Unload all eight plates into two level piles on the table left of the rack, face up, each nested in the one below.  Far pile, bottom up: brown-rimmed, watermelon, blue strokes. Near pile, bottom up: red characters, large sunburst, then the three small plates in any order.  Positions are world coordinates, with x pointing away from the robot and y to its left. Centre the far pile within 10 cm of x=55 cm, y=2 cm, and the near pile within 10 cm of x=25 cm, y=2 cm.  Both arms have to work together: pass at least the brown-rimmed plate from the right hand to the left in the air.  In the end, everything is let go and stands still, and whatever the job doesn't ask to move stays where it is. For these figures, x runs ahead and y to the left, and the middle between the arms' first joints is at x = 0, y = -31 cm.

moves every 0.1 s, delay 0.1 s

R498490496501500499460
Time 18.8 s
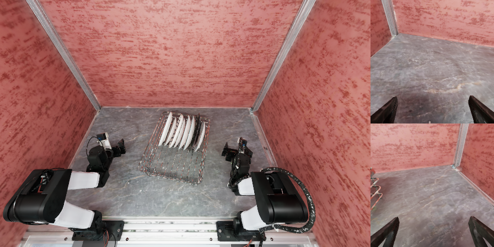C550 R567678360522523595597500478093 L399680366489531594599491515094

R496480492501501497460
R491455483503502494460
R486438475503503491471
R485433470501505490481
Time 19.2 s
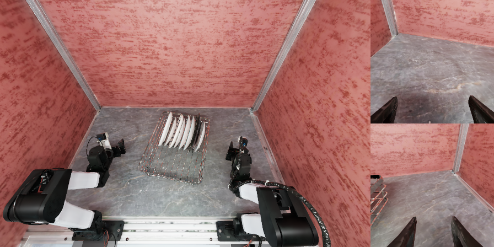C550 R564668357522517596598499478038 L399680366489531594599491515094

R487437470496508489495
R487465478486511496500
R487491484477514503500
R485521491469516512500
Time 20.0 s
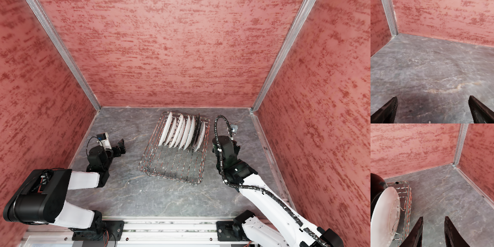C550 R543649351528543586595503468026 L399680366489531594599491515094

R438504472493515502500
R434498471497514497500
R437495472499514494500
R448494477501514492500
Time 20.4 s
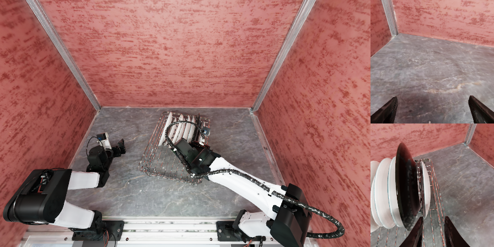C550 R514652345528555579593504464026 L399680366489531594599491515094

R457494482502513491500
R485499495503511491500
R505502507503509491500
R520502511503506491500
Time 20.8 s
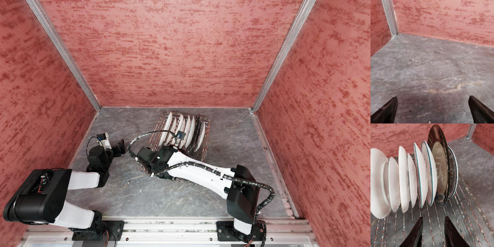C550 R494654341535555576590503457026 L399680366489531594599491515094

R521500515503504492500
R515500510503502492500
R511499505502500492500
R509496502502500493500
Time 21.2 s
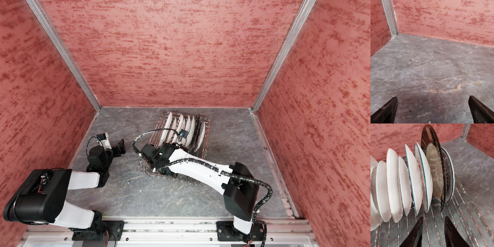C550 R497656345539554575588502453026 L399680366489531594599491515094

R509496501502500493500
R510496501502500492500
R510495501502500492500
R510495501502501492500
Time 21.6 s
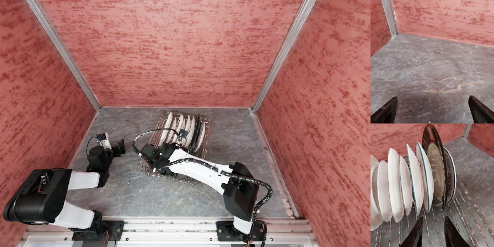C550 R497656345538554575589502454026 L399680366489531594599491515094

R510495501502501493500
R510495500502501493500
R510495500502501493500
R510495501502501493500
R510495501502501492500
R510495501502501493500
R511495501502501493500
R510495500502501493500
R510495500502501493500
R510495500502501493500
R510495500502501492500
R510495500502501493500
R510496500501501493500
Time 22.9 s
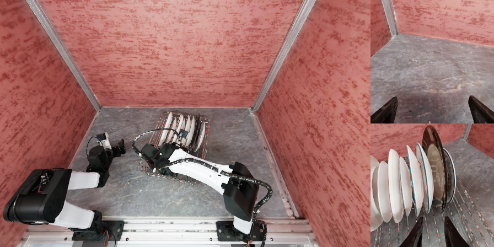C550 R497656345539553575589502454026 L399680366489531594599491515094

R509497500501501494500
R509497500501500494500
R509497500500500494500
R508497500500501494500
R508496500501501495500
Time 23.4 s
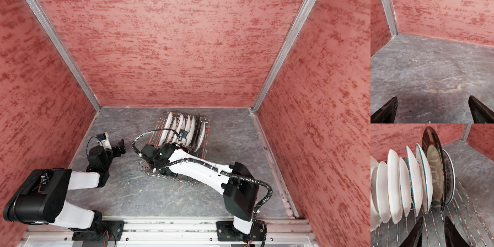C550 R498656345539553575589501454026 L399680366489531594599491515094

R508496500501501495500
R507496500501501495500
R507496500501501495500
R508496500501501495500
R507496500501501495500
R507496500501501495500
R507496500501501495500
R507496500501501495500
R507496500501501495500
R506496501501501496500
R504497501
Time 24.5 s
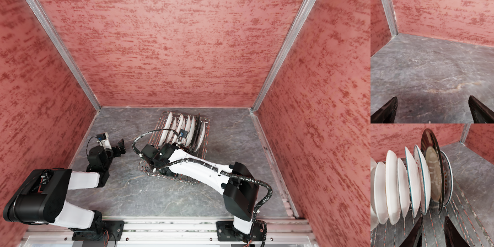C550 R499655345541551575588498453026 L399680366489531594599491515094

R502498501
hold
hold
hold
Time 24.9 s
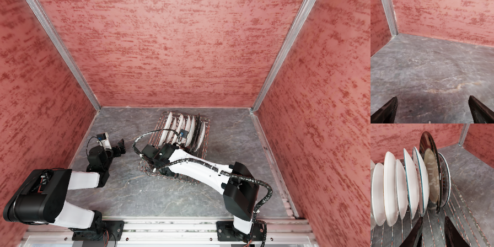C550 R500655345542551576588497453026 L399680366489531594599491515094

R505500505
R509500508
R516502514
R521503517
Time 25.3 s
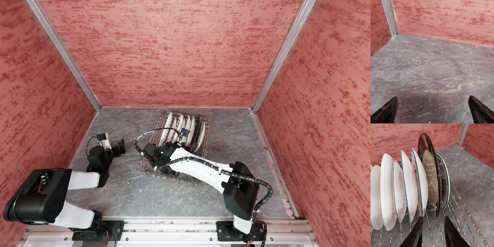C550 R501656347543550575587496452026 L399680366489531594599491515094

R519504519501498502500
R512503521502497504500
R504504518502496504500
R499505514501496504500
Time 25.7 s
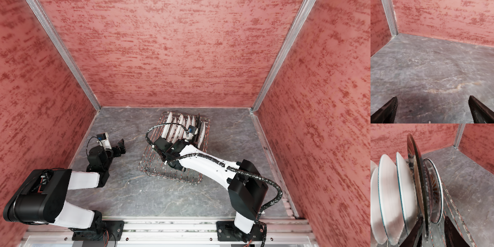C550 R509658353546549574586494450026 L399680366489531594599491515094

R496502508500496504500
R495500504500496505500
R495500501500497505500
R496500499499497505500
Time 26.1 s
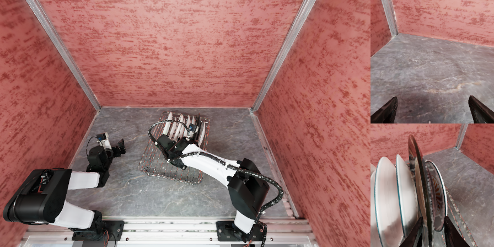C550 R510659356545549575587495451026 L399680366489531594599491515094

R496500498499498505500
R496500498499498504500
R497500498499498504500
R497500498499498504500
R497500498499498504500
R497500498499498505500
R497500498499498505500
R497500498499498504500
R497499498499498504500
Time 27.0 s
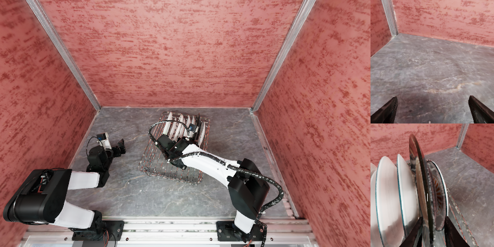C550 R510659356545549575587495451026 L399680366489531594599491515094

R497500498499498504500
R497500499499498504500
R497500499499498504500
R497499499500498504500
R498499499500498503500
R498499498500498503500
R498499498499498503500
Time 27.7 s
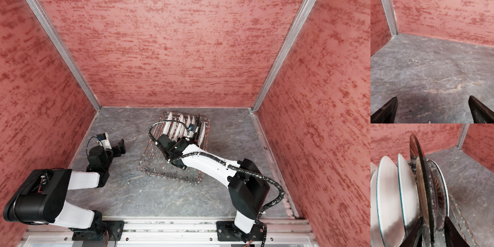C550 R509659356544549575587495452026 L399680366489531594599491515094

R498499498500498503500
R498499498500498504500
R498499498500498504500
R497498499500499504500
R497499499499499503500
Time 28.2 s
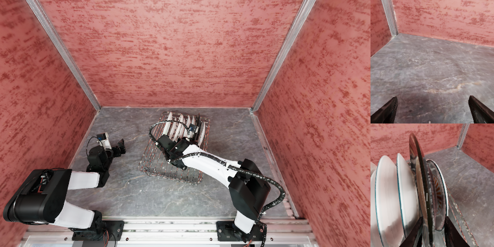C550 R510660355544549575588495452026 L399680366489531594599491515094

R497499499499499503500
R497499499499498503500
R493499501500498504473 L500500500500500500472
R490499503500498505473 L500500500500500500472
R490499503500498505490 L500500500500500500485
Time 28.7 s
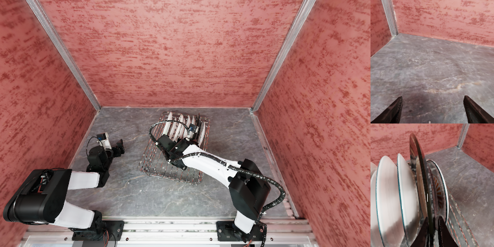C550 R509659356544549575588496452008 L399680366489531594599491515074

R491499502500498504493
R492486505504499503493
R493473508509501502493
R495458508511502499493
R497443509513503496493
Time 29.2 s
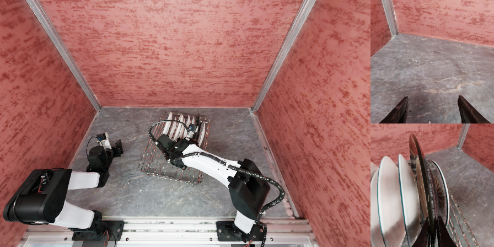C550 R509659356544549575587495452007 L399680366489531594599491515066

R502427506515503496493
R506416504518503497493
R511404498525505498493
R516393491530505500493
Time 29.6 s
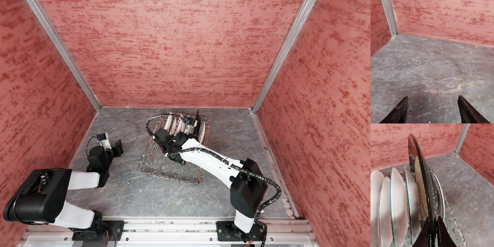C550 R510649356547548574587488452007 L399680366489531594599491515066

R521381481535506503493 L502495497501502503500
R527371472539507506493 L503489494501504507500
R530368468540507509493 L507476486503511516500
R532371466540508510493 L510464480505516524500
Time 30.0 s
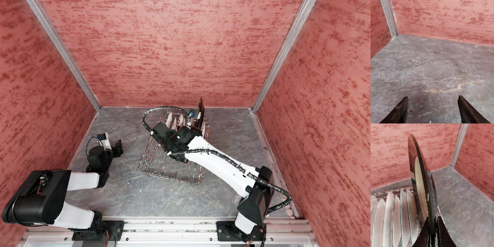C550 R511631353547539579587493452007 L399679366489531594599493514066

R522392473533505515493 L513458475506521532500
R512412480526503519493 L514459473505523537500
R489441494517495528493 L517465472502525541500
R468461505510488535493 L519470471501527543500
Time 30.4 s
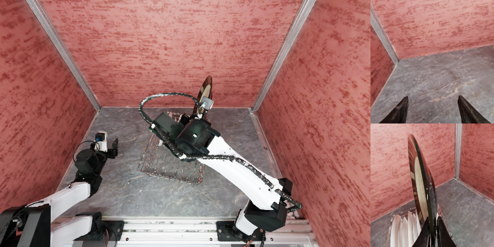C550 R514601345541527587586520453007 L402661359500517599597522496066

R447477515504480542493 L520473471500528544500
R432480520502474548493 L520470473500529545500
R424474523503472552493 L522466472501530545500
R421467525504471554493 L524466471501531545500
